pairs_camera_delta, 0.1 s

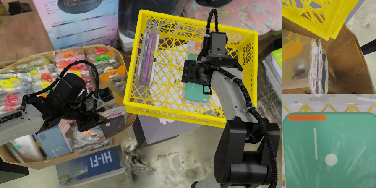R 187 -60 956, -2 0 100, 99 16 2, 76. L -116 67 922, 64 18 74, 32 82 -47, 39. Camera 928, 8 -30 -95

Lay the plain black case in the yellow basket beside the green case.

R: position x=-2 y=+14 z=+4 rotation rx=-2.4 ry=-0.8 rz=-0.5 grip=-11 | L: rotation rx=+0.0 ry=+0.0 rz=-0.1 grip=+1
